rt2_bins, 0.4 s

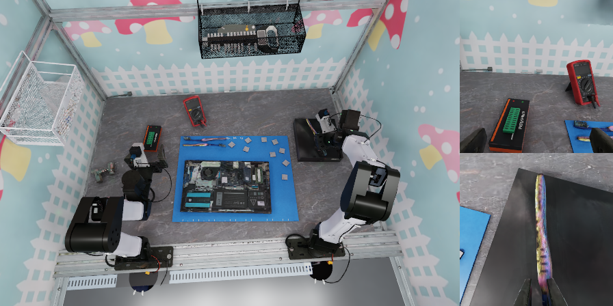R 407 -381 86, 54 14 -83, 24 -97 -1, 15. L 368 284 138, 100 -7 -5, -7 -99 8, 94. Camera -95 10 948, 47 -3 -88, -6 -100 0

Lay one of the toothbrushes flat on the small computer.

0 125 84 107 130 132 90 255 128 128 128 128 128 128 0
